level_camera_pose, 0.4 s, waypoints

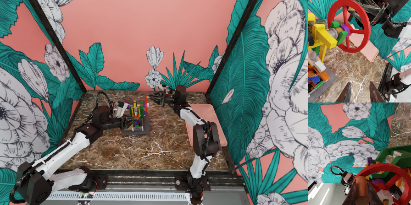R -11 607 534, -99 0 12, 0 100 -1, 16. L -104 650 398, 86 33 39, 52 -56 -65, 31. Camera 910, 1 78 63, 100 -2 0
R497652383401500512500600499016 L474662349586533539552444435031

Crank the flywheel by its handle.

R498649377401500511500600499015 L474662349586533540552444435030
